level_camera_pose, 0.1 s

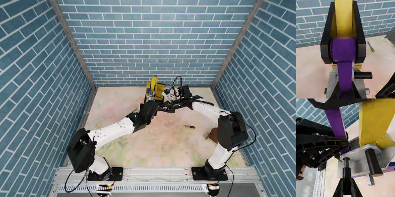R 81 658 464, -93 35 -6, 16 55 82, 13. L 20 627 487, 16 40 90, 98 1 -18, 14. Camera 874, 1 77 64, 100 -1 0
R520665366407535494516555582013 L505657372516540590598501482014

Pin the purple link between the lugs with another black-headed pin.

R520665366407536497517550585000 L505657371517541590598501481000
